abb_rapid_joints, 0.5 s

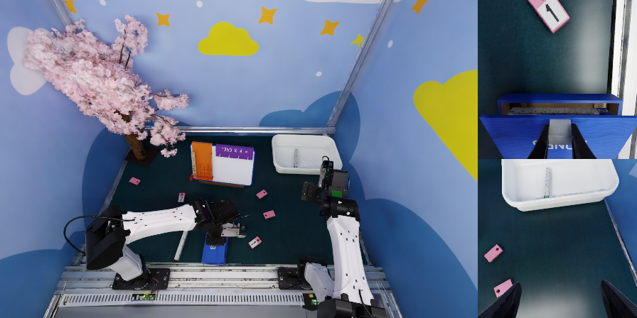R joints -10 54 54 -49 1 0, 265 -358 212, 65 -13 -75, -21 -98 0, 79. L joints -63 94 63 -48 7 30, 130 6 71, -1 -23 -97, -100 7 -1, 22. Camera -135 -51 894, 63 -1 -78, 0 -100 1
T_ROB_R: MoveAbsJ [-10.2,54.1,54.2,-48.8,0.9,0.5], vmax, fine, tool0;
T_ROB_R: g_MoveTo 79.2;
T_ROB_L: MoveAbsJ [-63.3,94.1,63.3,-47.9,7.0,29.9], vmax, fine, tool0;
T_ROB_L: g_MoveTo 22.1;

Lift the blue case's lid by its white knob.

T_ROB_R: g_MoveTo 80.3;
T_ROB_L: MoveAbsJ [-49.4,71.9,39.3,-23.6,30.1,36.2], vmax, fine, tool0;
T_ROB_L: g_MoveTo 0.0;
